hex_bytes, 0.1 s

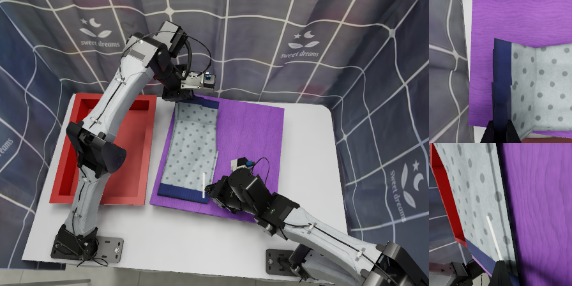R -1 810 214, -69 63 36, 56 78 -29, 0. L -59 730 474, 40 91 7, -12 13 -98, 12. Camera 920, 2 91 40, 100 -2 0

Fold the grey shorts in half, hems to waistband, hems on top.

800800800800800800FFF8498CE7547E77F7807FFF
